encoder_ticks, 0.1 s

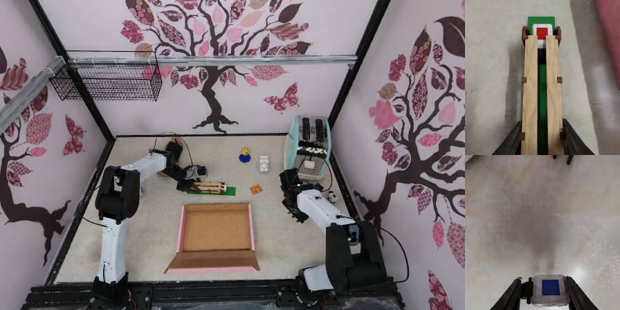R joints 9 81 46 -43 22 60, 269 -332 63, 25 -35 -90, -82 -58 0, 47. L joints -15 131 97 -48 40 76, 415 75 28, -5 -64 -76, -100 7 0, 39. Camera -143 -54 879, 65 -2 -76, -3 -100 0
2147,2971,2573,1558,2302,2733,47,1878,3537,3156,1505,2499,2910,39

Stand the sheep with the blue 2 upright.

2220,2965,2538,1671,2491,2784,36,1878,3537,3156,1505,2499,2910,20
